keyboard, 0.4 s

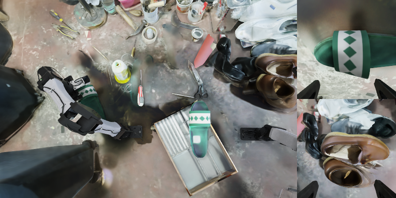R 581 697 202, 0 88 47, 100 0 0, 92. L -483 893 161, -1 100 -1, 51 0 -86, 91. Camera 1011, -8 99 12, 100 9 0

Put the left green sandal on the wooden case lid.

-
